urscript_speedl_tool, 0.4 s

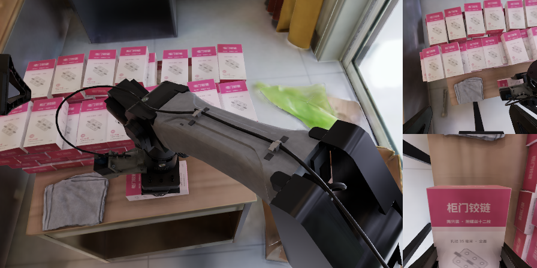R -106 542 222, -19 98 -1, -11 -1 99, 61. L -290 283 240, 1 88 48, 100 1 -5, 92. Camera 609, -3 86 52, 100 3 0

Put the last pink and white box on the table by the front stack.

speedl(in_tool([-0.003, 0.000, 0.035, 0.01, -0.01, 0.01]), a=5) # right
rq_move(104) # right
speedl(in_tool([0.000, 0.000, 0.000, 0.00, 0.00, 0.00]), a=5) # left
rq_move(0) # left
